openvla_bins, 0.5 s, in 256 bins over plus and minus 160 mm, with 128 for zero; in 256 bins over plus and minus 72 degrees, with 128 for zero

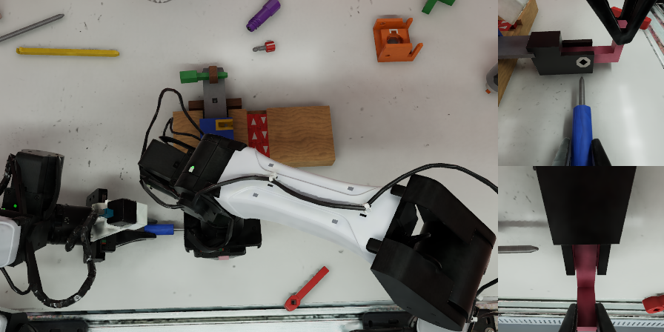R -37 125 795, -2 54 84, 100 -5 6, 16. L -156 98 833, 85 12 51, 4 95 -30, 16. Camera 854, 4 -31 -95

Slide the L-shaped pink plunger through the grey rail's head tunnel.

127 120 130 128 128 128 0 128 128 128 128 128 128 0
